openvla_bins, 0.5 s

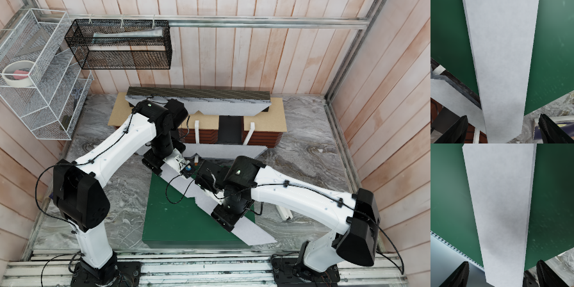R 48 205 748, -2 56 83, 64 -63 44, 74. L -156 69 836, -3 57 82, -62 63 -46, 73. Camera 898, 1 -56 -83

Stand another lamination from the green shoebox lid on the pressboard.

127 130 130 128 128 128 206 128 130 131 129 128 128 205
